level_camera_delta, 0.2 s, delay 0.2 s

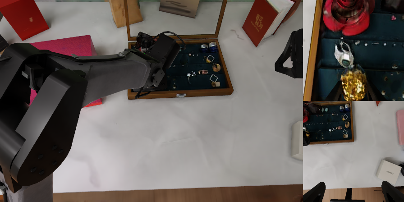R 271 254 217, 0 90 44, 100 0 0, 92. L -11 524 376, -5 85 53, 99 -1 10, 39. Camera 559, 0 87 49, 100 0 0

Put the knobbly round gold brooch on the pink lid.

R500500500 L491410517502498497497
